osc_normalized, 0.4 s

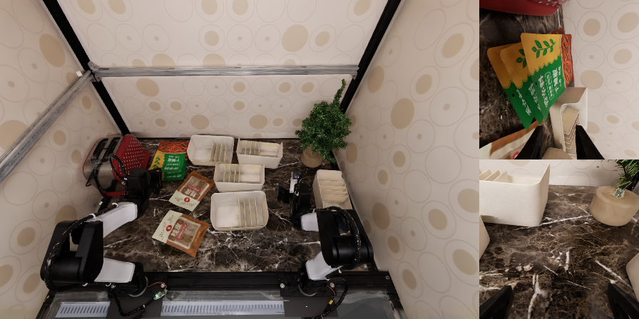R 385 -301 66, 89 -6 -45, -3 -100 6, 95. L 413 296 132, 89 0 -45, 45 -14 88, 33. Camera -123 -58 889, 63 0 -78, 0 -100 0

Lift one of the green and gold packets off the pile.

[0.000, 0.000, 0.000, 0.000, 0.000, 0.000, -1.00, 0.057, 0.013, -0.087, -0.082, 0.022, 0.012, 0.32]
